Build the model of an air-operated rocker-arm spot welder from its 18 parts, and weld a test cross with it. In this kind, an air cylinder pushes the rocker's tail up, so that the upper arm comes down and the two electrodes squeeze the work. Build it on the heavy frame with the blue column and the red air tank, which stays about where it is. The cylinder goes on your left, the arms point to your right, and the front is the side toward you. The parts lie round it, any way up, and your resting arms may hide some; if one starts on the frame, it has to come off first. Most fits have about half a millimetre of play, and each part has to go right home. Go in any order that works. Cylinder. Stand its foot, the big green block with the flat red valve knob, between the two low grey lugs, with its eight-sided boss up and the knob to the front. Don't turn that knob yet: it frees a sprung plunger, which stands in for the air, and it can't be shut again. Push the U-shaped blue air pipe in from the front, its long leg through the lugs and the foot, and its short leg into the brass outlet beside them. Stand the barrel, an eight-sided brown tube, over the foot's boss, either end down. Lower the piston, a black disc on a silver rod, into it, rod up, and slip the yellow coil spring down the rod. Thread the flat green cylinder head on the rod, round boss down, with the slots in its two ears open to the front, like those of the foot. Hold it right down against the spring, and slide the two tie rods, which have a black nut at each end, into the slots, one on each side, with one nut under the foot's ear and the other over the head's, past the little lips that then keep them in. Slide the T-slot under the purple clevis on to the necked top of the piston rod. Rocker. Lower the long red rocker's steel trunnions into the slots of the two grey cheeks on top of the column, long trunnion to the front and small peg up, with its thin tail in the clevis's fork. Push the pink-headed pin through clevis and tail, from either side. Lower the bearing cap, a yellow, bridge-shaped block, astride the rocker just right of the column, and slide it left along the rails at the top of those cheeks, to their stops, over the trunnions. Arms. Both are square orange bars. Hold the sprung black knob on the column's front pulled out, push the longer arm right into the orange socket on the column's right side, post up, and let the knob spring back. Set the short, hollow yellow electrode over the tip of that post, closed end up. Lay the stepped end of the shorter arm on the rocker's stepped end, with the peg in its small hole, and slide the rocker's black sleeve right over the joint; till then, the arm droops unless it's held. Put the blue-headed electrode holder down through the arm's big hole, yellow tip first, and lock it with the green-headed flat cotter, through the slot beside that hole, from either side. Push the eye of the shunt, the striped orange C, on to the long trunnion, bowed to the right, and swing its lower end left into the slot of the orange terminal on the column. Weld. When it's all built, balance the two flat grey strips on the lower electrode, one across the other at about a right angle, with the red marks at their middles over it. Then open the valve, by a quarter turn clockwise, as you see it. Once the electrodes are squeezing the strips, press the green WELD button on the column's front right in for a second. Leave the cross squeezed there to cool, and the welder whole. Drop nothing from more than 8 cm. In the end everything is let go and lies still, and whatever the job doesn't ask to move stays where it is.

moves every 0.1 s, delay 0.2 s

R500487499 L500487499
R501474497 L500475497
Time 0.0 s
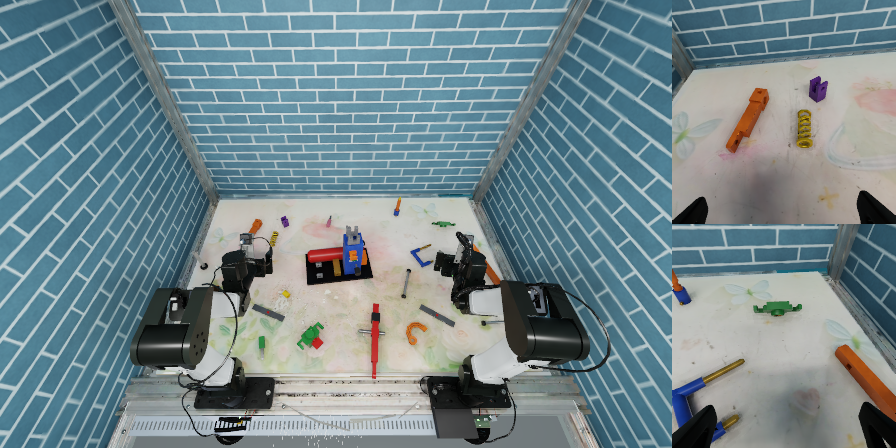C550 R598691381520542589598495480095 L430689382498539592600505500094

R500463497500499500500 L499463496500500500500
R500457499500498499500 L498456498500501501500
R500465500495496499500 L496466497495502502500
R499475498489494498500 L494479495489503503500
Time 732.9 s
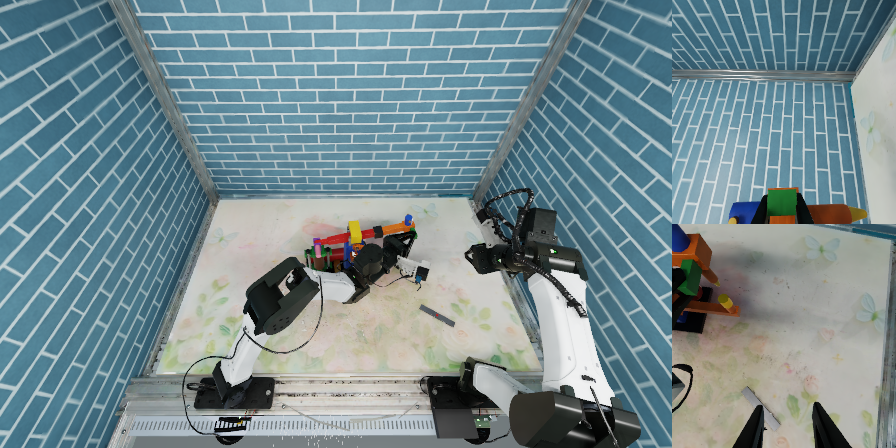C550 R588650353485579560597500523030 L555657376575490565510599503015

hold
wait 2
L499500502
L499500503
L499500504
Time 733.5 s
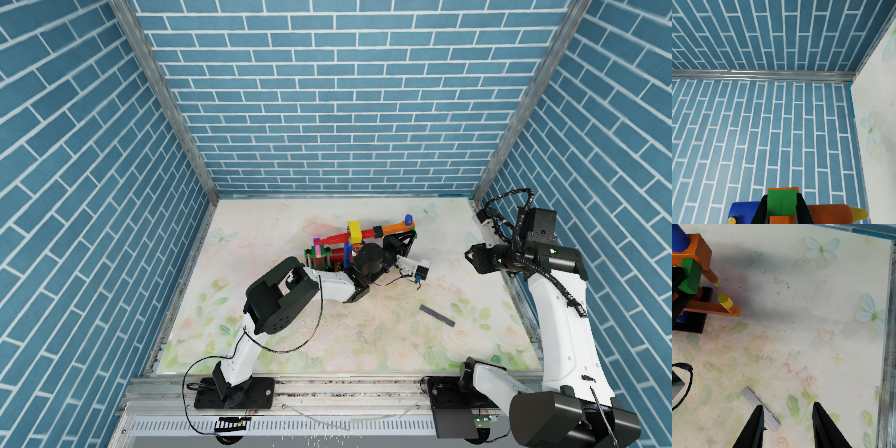C550 R588650353485579560597500523030 L555657376576491565510599503015

L498500505
L500500500
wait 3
L500500500500500500540
L500500500500500500540
L500500500500500500534
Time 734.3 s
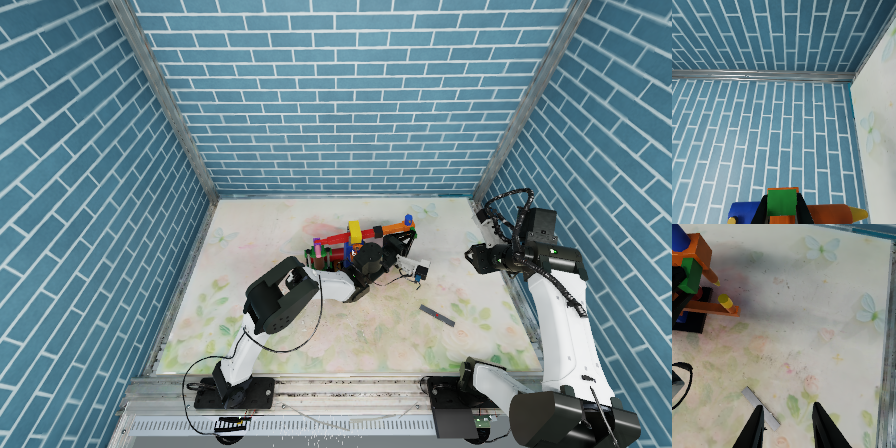C550 R588650353485579560597500523030 L555657377576491565510599502020

L501499498500501500505
L502498497
L502498497
L501498498
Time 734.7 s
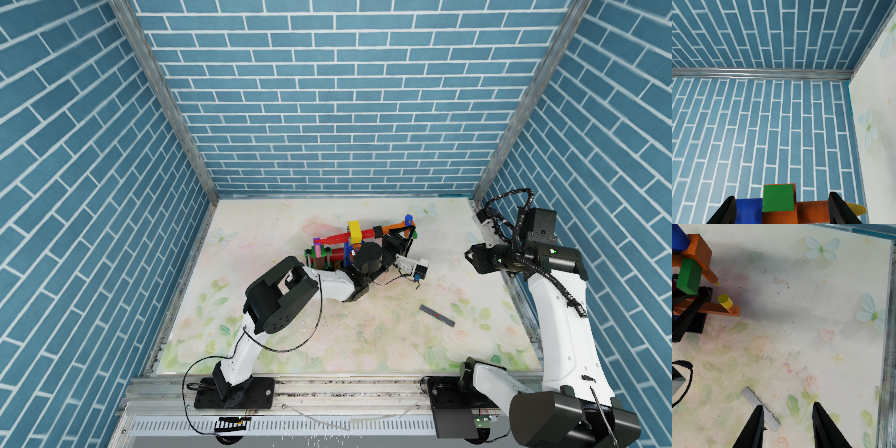C550 R588650353485579560597500523030 L555658377575492565509600502057

L501497498
L500497496
L498497494
L496496493
L493496492
L488495488
L485490485
L484482484503500496500
L488475487504500495500
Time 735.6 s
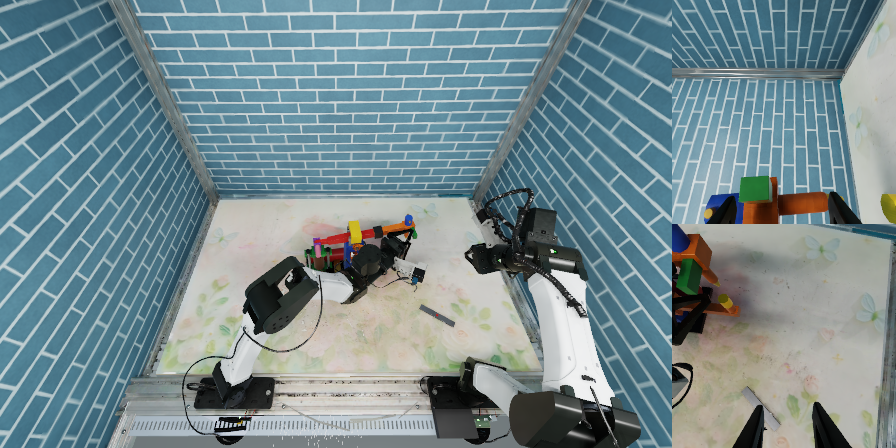C550 R588650353485579560597500523030 L553662376576496565506600500057

L490474488504500494500
L490478488503501495500
L489480487503501496500
L489481487503500496500
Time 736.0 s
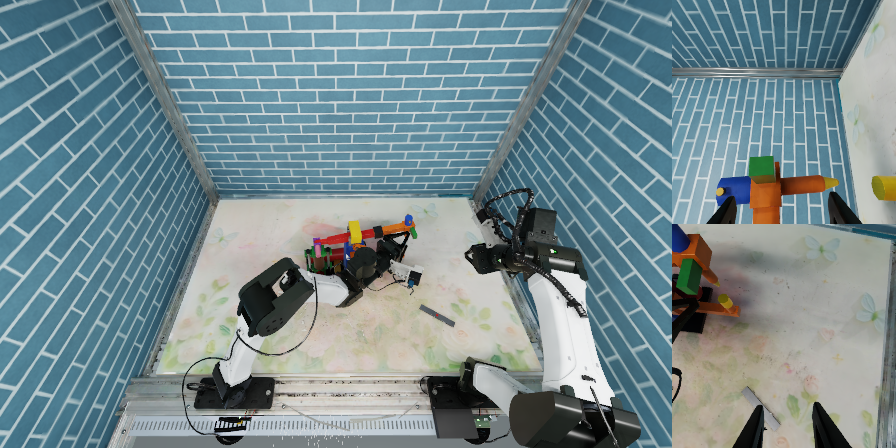C550 R588650353485579560597500523030 L550661374576495565506600500057

L489480488503500496500
L490480488503500496500
L492482490503500496500
L494482492503500496500
